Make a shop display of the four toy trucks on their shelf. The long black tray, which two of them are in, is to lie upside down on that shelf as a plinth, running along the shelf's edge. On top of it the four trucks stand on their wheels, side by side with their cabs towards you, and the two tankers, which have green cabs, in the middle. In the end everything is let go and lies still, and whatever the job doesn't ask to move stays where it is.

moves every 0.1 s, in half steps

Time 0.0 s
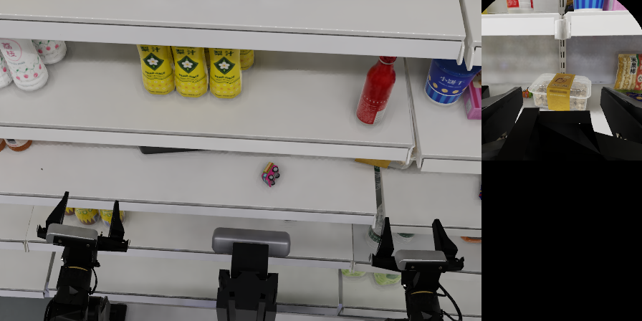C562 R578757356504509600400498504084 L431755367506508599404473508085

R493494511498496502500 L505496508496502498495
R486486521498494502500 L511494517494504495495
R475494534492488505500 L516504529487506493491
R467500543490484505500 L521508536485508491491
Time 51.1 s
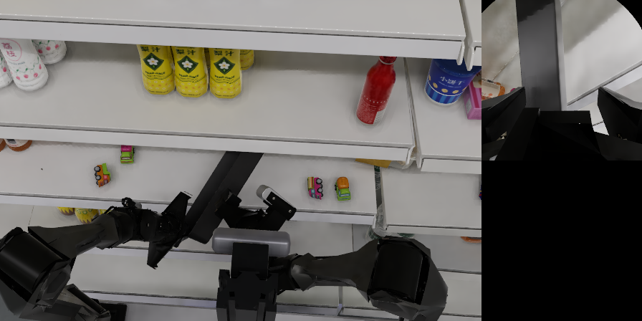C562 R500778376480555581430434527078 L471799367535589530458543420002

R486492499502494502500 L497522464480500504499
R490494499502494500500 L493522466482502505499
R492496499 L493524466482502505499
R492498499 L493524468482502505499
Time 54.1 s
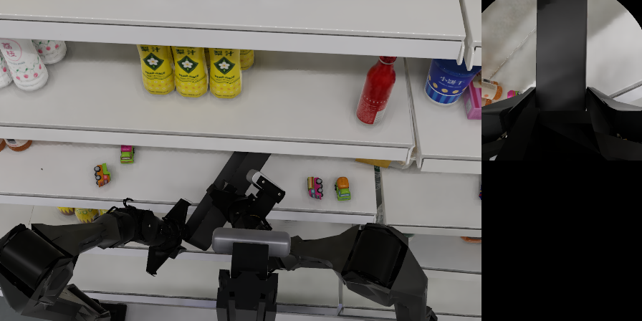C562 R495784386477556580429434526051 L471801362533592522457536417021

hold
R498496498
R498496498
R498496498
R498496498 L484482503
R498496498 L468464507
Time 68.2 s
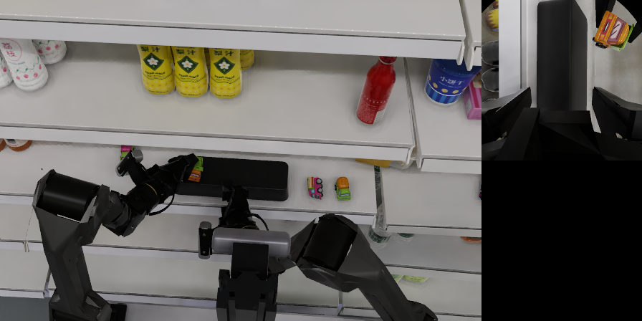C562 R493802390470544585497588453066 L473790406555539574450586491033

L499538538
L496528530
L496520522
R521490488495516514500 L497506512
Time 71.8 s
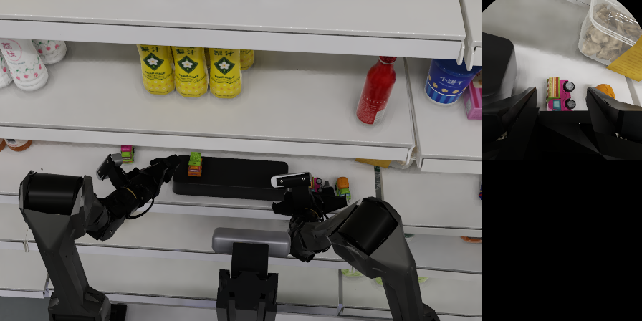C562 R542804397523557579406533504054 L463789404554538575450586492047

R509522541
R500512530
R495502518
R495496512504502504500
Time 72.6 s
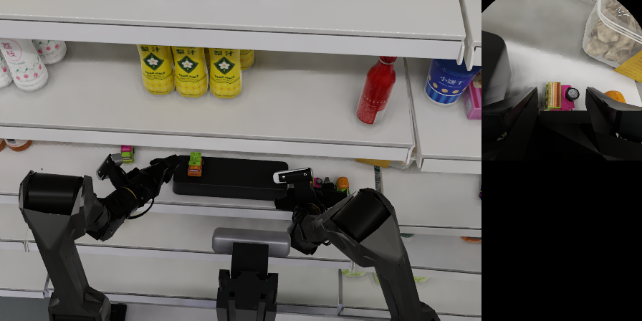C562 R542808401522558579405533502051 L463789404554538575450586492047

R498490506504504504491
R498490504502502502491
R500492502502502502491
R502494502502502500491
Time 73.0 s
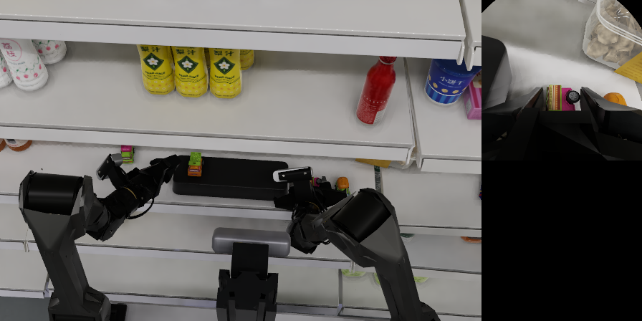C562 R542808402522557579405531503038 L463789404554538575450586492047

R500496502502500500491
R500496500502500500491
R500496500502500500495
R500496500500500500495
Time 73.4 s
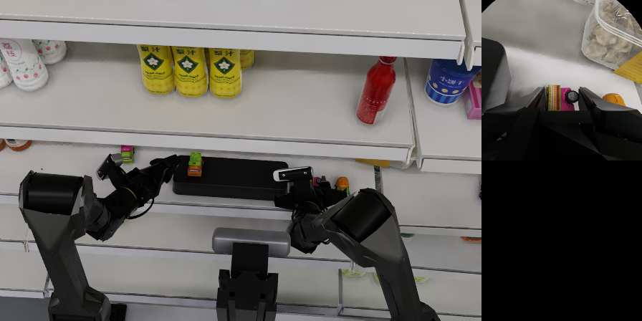C562 R542807402522557579405531504036 L463789404554538575450586492047

R498480494500500500495
R497466486500500500505
R494460472
R491466461
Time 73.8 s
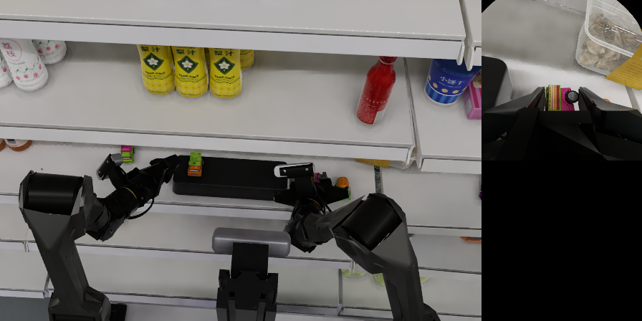C562 R541800401522555580405529507036 L463789404554538575450586492047

R495470464501498514500
R502470472508498529500
R494470480516498553500
R481470486521498566500
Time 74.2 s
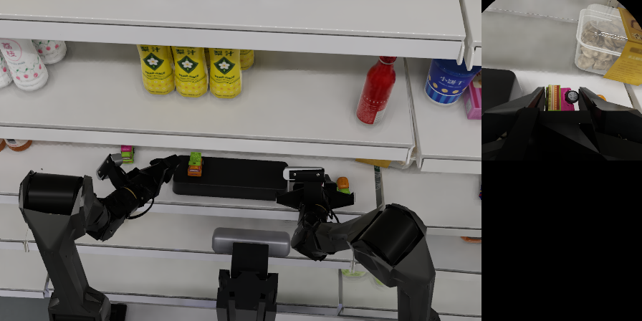C562 R541793397513552584401510509036 L463789404554538575450586492047

R465474489522496576500
R455476492521496581500
R449476494519498585500
R443476495517496587500
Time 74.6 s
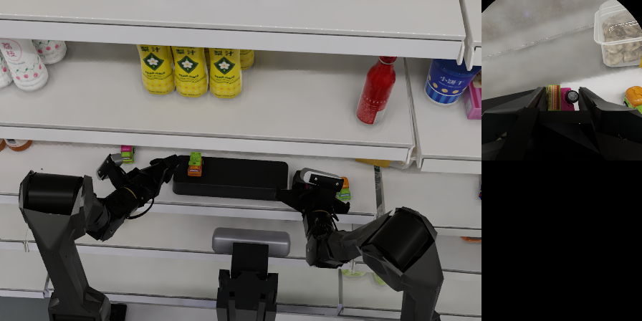C562 R534787396491542590407463508036 L463789404554538575450586492047

R434480499505496592500
R426488502496492595500
R427502512481490582500
R430508524469488569500
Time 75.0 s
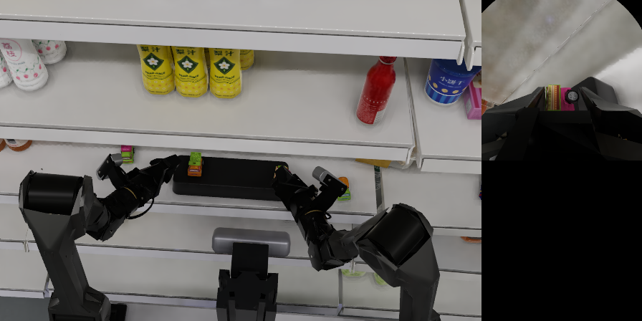C562 R523784397470535589437423509036 L463789404554538575450586492047

R446508526469488545500
R460512523472488526500
R479512512483492509500
R491508507492496503500
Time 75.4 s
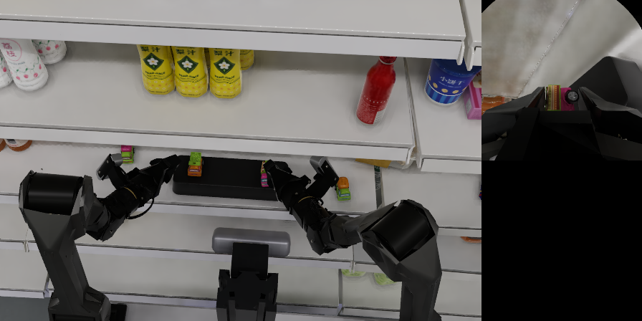C562 R517786399460541582450415518036 L463789404554538575450586492047

R496504504
R498500506
R498500506
R498500506
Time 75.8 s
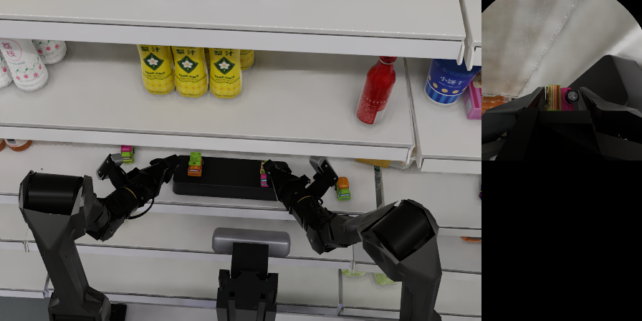C562 R517786400459542581451415519036 L463789404554538575450586492047

R500500504
hold
hold
hold
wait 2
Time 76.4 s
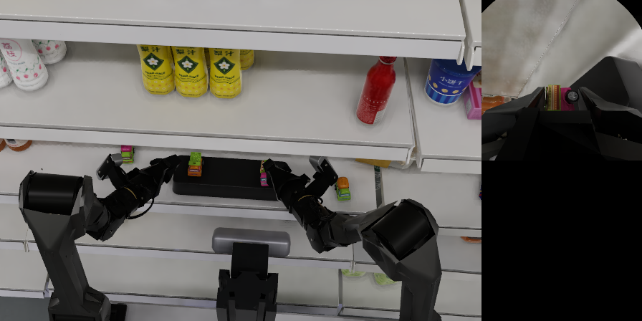C562 R517786400459542581450415519036 L463789404554538575450586492047

hold
hold
R501514514
R500528526
R501538536
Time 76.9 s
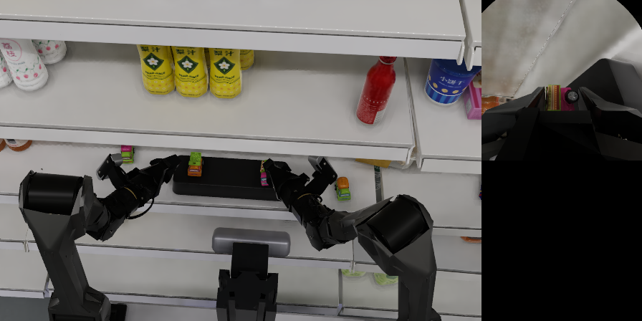C562 R518790402460543581449416519035 L463789404554538575450586492047

R501536538
R501522532
R500512524504500506500
R501504512
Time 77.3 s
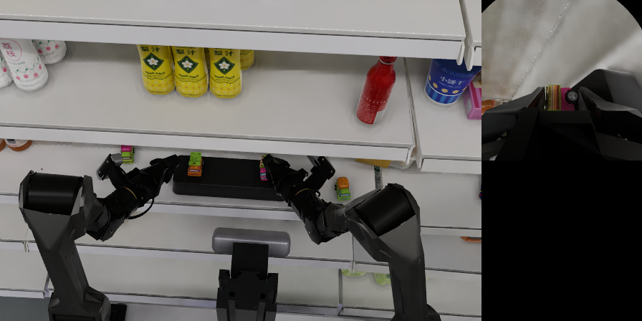C562 R517794407459542581449416518035 L463789404554538575450586492047

R502504502
R502504498 L476502502504498522500
R504504498 L450504504509494541500
R500500498498502500514 L424522506512494569500
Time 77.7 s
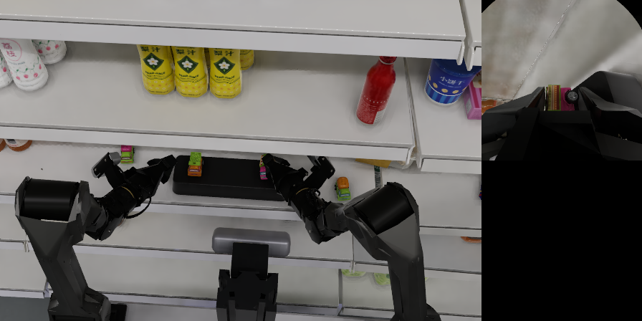C562 R517794408459540582450415516035 L460789404551541575443582494047

R498496498498502500513 L410540507511492587500
R508498495496502500508 L404550508506494596500
R519506490494502498500 L404552506504494596500
R527506490494502498500 L418546507499498586500
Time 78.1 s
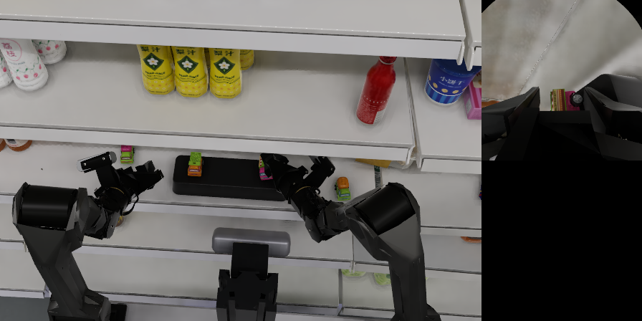C562 R517792409458539582450415516047 L445795405525556579411546496047

R533504487 L426540508498498578500
R546488454 L445536508495500563500
R558474421 L459530513496500552500
R543476434 L479518512498502530500
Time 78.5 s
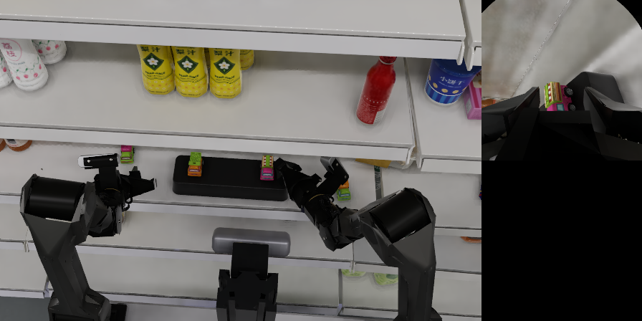C562 R525791401459543581449416519047 L434800405501562578400507496047

R521480466 L493510509499502516500
R507486491 L501502508
R504490498 L503502508
R504494498 L505502508
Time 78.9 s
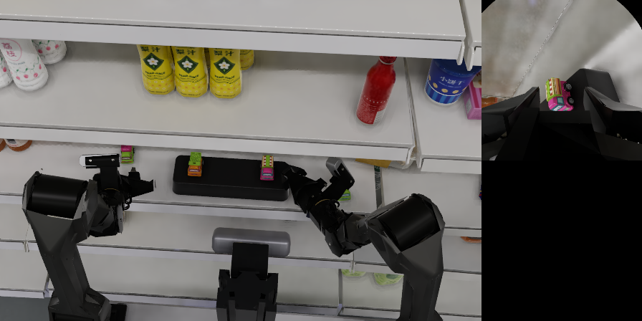C562 R526790399459543581449416519047 L433801405499563578400502496047

R504494496 L505500508
R504496498 L505500508
R502496498 L502500504
hold
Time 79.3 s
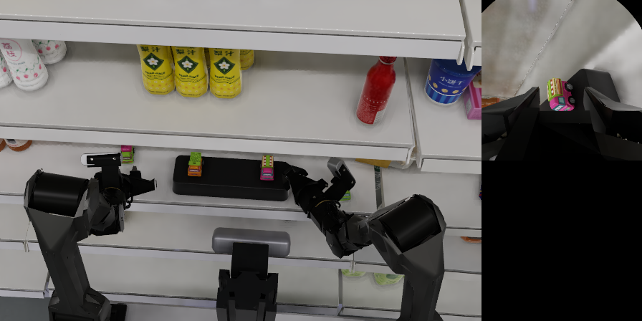C562 R526789399459542581450415518047 L434801406499562578400502497047

hold
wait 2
L500502524500498500500
L498506550
L497512566500496500500
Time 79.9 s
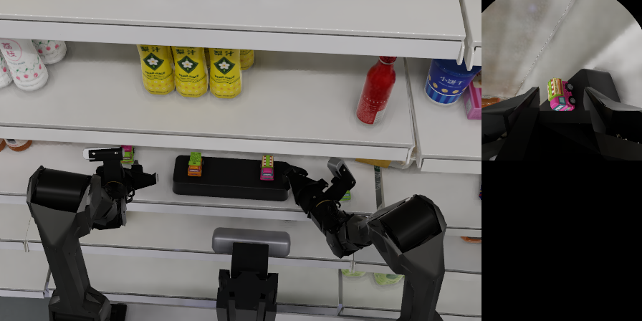C562 R527789399459542581450415518047 L435801412499561579400502497047

L495522567
L493530557
L490534549
L493528533
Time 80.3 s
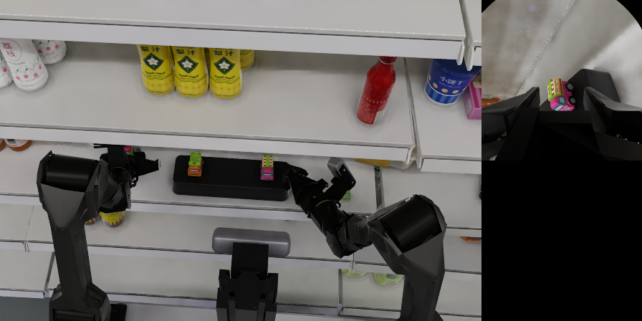C562 R527789399459542581450415518047 L434807421497562579400502495047

L496520522
L497508510
L496498506
L496492504
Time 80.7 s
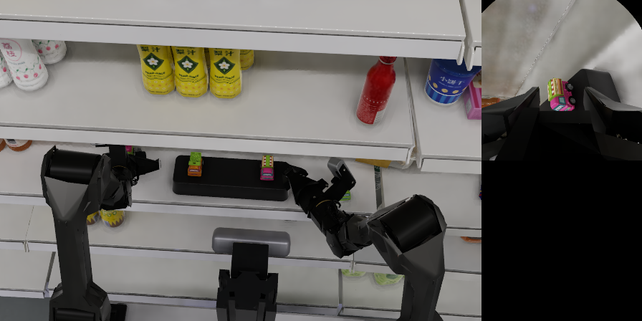C562 R527789399459542581450415518047 L434810423497563578400501495047

L498490504
L498490504502500498495
L498490502502500498495
L498492502502498498491
L498492502502498498491
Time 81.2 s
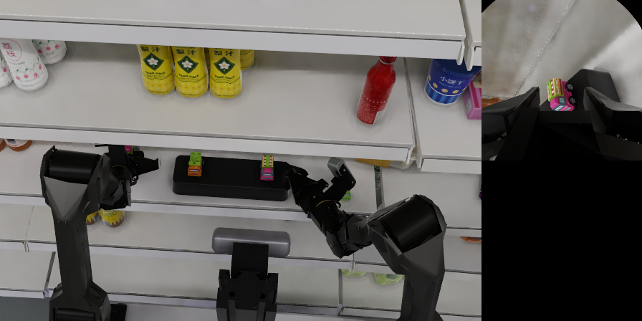C562 R527789399459542581450415518047 L434810423497563578400502495039

L500492502502500500491
L500494502502500500491
L500496500500500500491
L500498500500500500491
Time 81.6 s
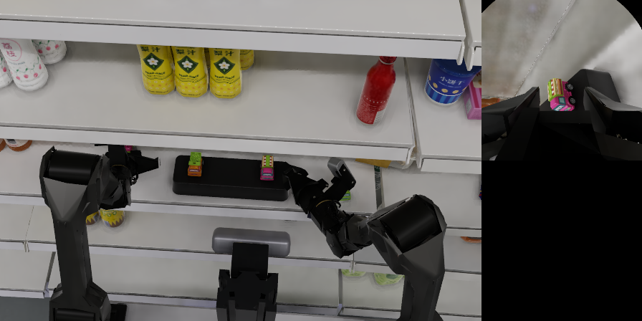C562 R527789399459542581450415518047 L434809423497562578400502495030

L500500500500500500495
L500502500500500500495
L500484494500500500495
L501466486500500500505
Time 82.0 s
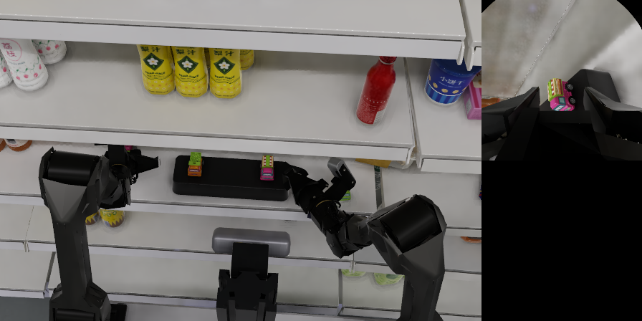C562 R527789399459542581450415518047 L434808423497562578400502495029

L502458472
L501464460
L522472444500502502500
L547476434504504504500
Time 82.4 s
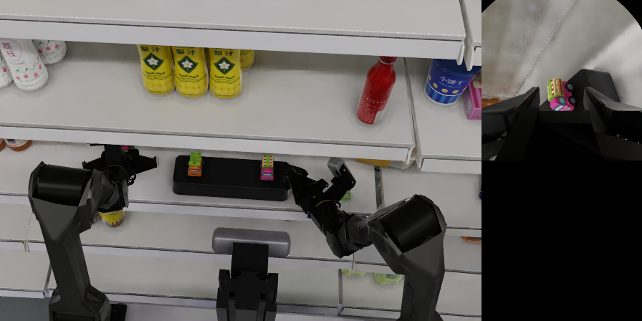C562 R527789399459542581450415518047 L436799418498561580400503495029

L578464421510510503500
L592448416518512503500
L604438419522516500500
L608436423524516498500
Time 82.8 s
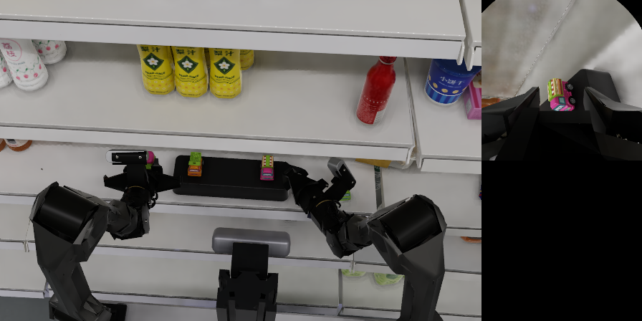C562 R527789399459542581450415518047 L452790405506552585400504504029

L617446436520514496500
L624458446516512497500
L631484461504506502500
L636502473495502506500
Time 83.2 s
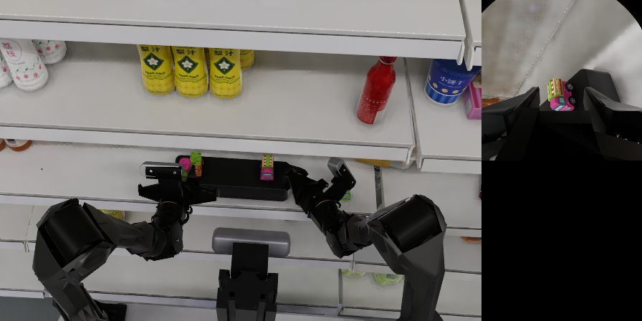C562 R527789399459542581450415518047 L474782397514545588401509511029

L618530492481498512500
L594552502469496517500
L551552514467500517500
L520540520469504515500
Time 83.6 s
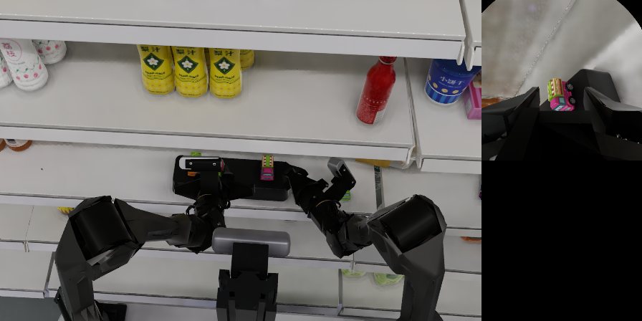C562 R527789399459542581450415518047 L489785399509556582400507506029

L503530514481508512500
L500524506489508509500
L504520498495508506500
L510518495495508506500
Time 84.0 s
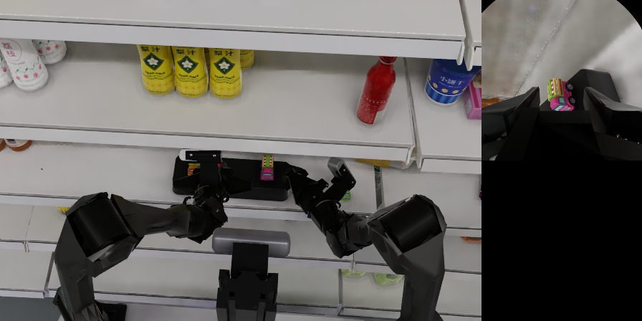C562 R527789399459542581450415518047 L487786401507560579400505505029

L510518495496508506500
L510518495496508506500
L508516495496508504500
L506510496498506502500
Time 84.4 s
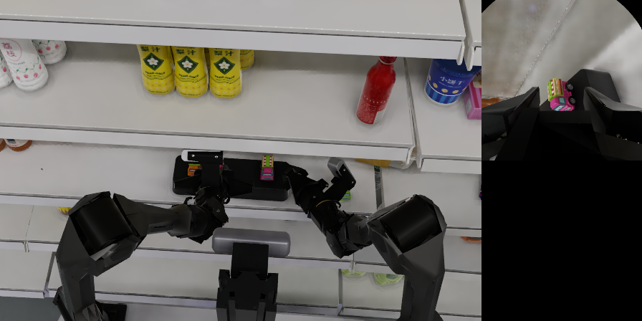C562 R527789399459542581450415518047 L488788400508562578400504507029

L504504498
hold
hold
hold
L499516512
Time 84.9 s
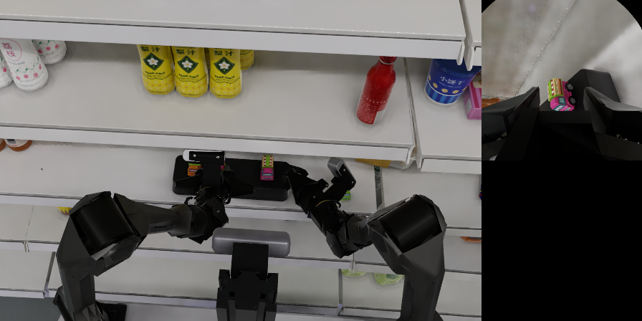C562 R527789399459542581450415518047 L489788400509562578400503509029

L500530524
L501538534
L503536542
L507524536
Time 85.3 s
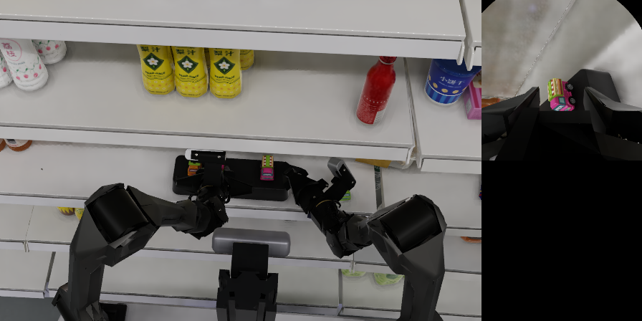C562 R527789399459542581450415518047 L488796405508563577400501510029

L506514530
L506500520
L501498510
L498500504
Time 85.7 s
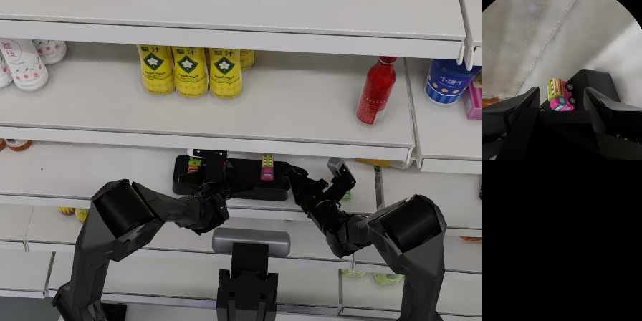C562 R527789399459542581450415518047 L489797407509562578401502511029

L498500504
L498498502500496498514
L498498502500496498510
L496500502500496498505
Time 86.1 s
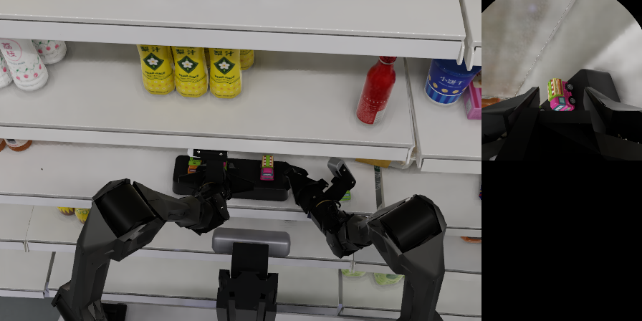C562 R527789399459542581450415518047 L489798407509563577401501510040

L498494504
L498492504
L500494502
L499482484
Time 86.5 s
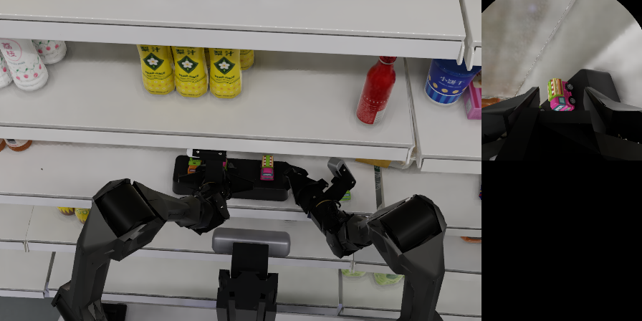C562 R527789399459542581450415518047 L489798407509563577400502509040

L497468466
R527504488498496478500 L495462458
R554506474498492454500 L494464454
R585524459494484424500 L483470439502510504500
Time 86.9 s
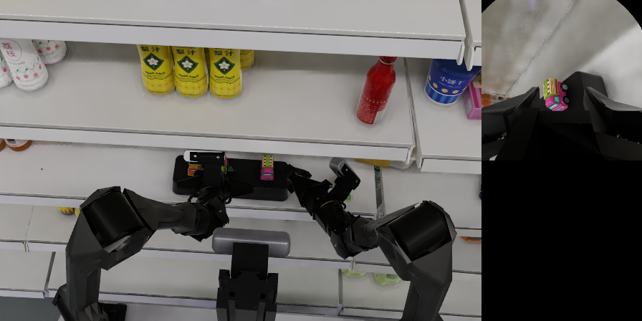C562 R531788396462546580438423516047 L489792401509563577400505508040

R602542450490478404500 L474472422502518502500
R608552445488474401500 L439486411498528504505
R608556445484472401500 L414496409495536506505
R600552452483472413500 L411506415491538507505
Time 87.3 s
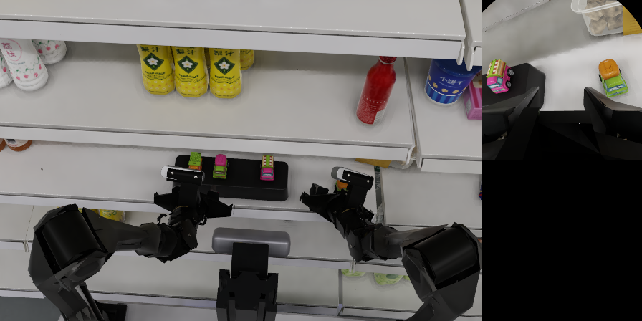C562 R547793388481564574407465506047 L478788388519563575402504522044

R591548457482470423500 L420512424491536507500
R574544466481474441500 L439514439493528507500
R560542473482476451500 L450516450493522509500
R536534479484486471500 L471516468495514508500
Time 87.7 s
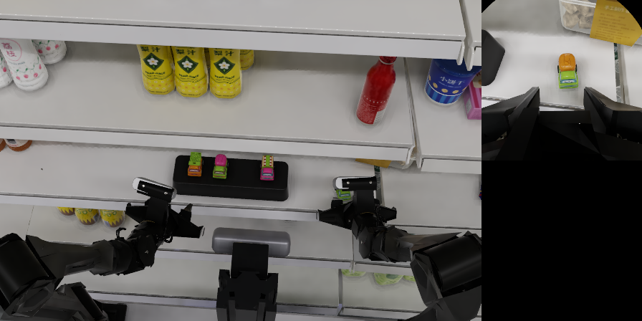C562 R558798385493572569400497493047 L468787379529565570406505535046

R519526482487492485500 L487516483495508506500
R507522485488498495500 L493516491496504506500
R505520486490500499500 L495516492496504506500
R503520486490500499500 L495518492496502506500
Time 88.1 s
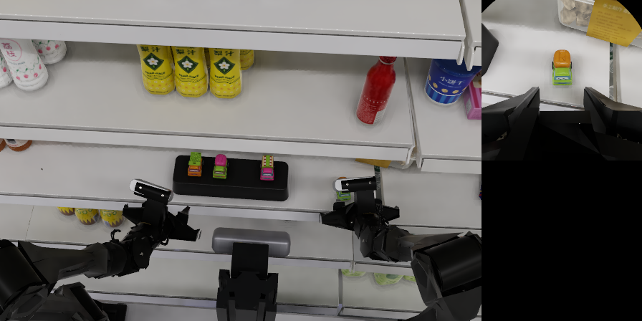C562 R559798384494573568400500491047 L467787378530566569407504536046

R503520488490500499500 L496518494496502506500
R503518490492500499500 L496514496496502506500
R501514492494500498500 L496512498
R502510494 L498508498
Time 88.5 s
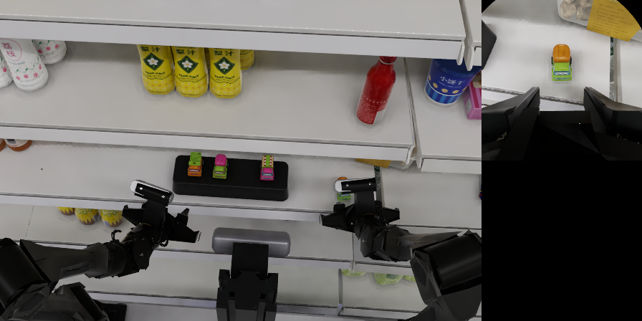C562 R560800383494575566400500491047 L467789377529567568407503537046

R502508496 L498506498
R500504498 L500504498
hold
hold
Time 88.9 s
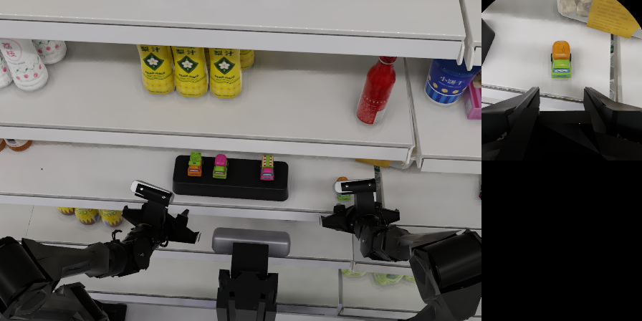C562 R560801383495576565400501491047 L467789377529567568407502537046

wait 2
R498502524
R494506549500502500500
R491510567
R490512575
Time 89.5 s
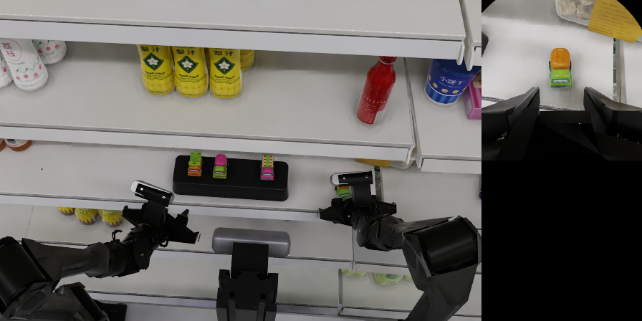C562 R559804389496577564400501492047 L467789377529567568407502537046

R491522567
R493528559
R494520547506502504500
R495508537508502503500
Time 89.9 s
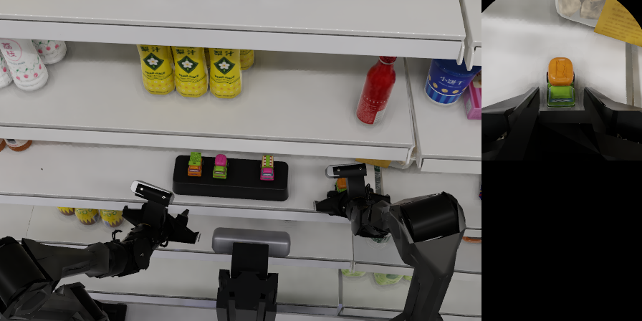C562 R559811395496578562400501492047 L467789377529567568407502537046

R496494528508502503500
R498486522508500503500
R497486516506500502500
R497486514506500502500
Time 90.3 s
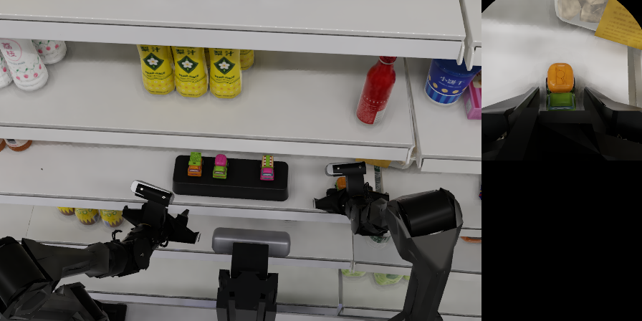C562 R558811396496578563400501492047 L467789377529567568407502537046

R497486512506500502495
R497486512506502502495
R499488512506502502491
R499488510506500502491
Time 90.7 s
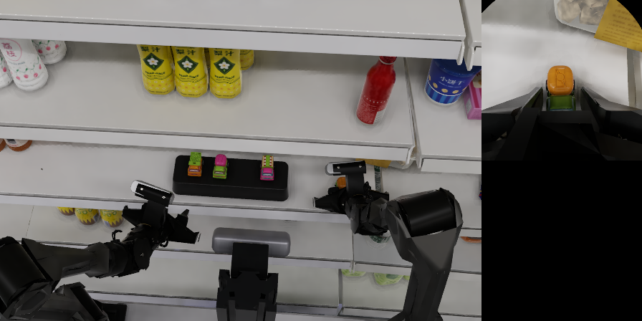C562 R558810397496577564400501493038 L467789377529567568407502537046

R499490508504500502491
R498494504502500502491
R498494504502500500491
R500496502502500500491
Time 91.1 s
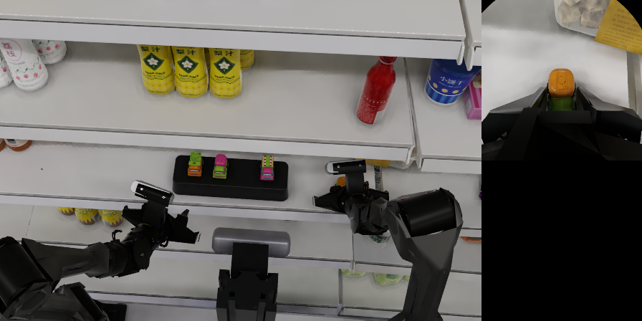C562 R558810398496577564400500493031 L467789377529567568407502537046

R500496502502500500495
R500496502502500500495
R500480494500500500495
R501464486500500500505
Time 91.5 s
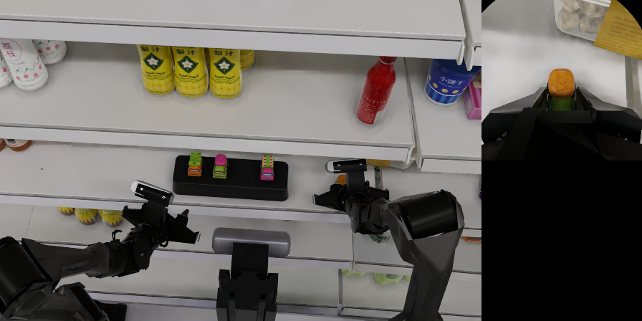C562 R558807399495575566400500493030 L467789377529567568407502537046

R502460472
R502466456
R493480460498494502500
R484488471504488506500
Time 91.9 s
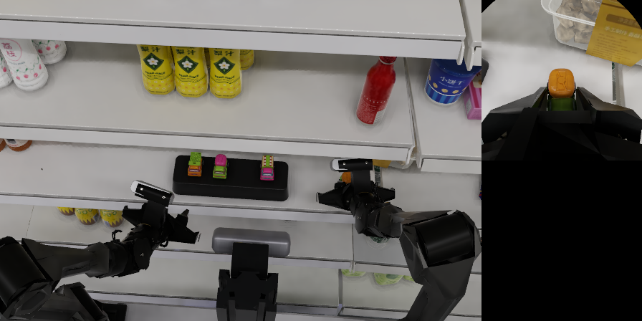C562 R559800395495573568400499493030 L467789377529567568407502537046

R456488479501480512500
R432480481497474518500
R422480482483476513500
R420484484471482508500
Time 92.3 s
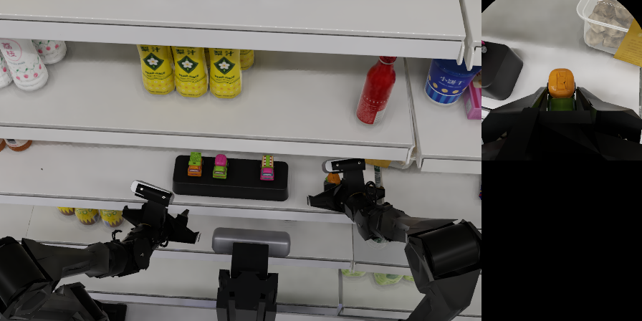C562 R549795393481573565402490482030 L467789377529567568407502537046

R416486483464488501500
R414486479460492497500
R399488466457496493500
R386488459457498489500
